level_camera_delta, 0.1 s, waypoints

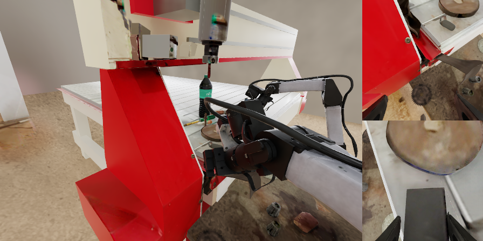R 360 369 880, -57 78 -26, -40 1 92, 58. L 115 292 408, -15 65 75, 98 0 20, 88. Camera 605, 0 37 93, 100 0 0

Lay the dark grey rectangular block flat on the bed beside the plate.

R473485538497486509490 L500500499500501500501
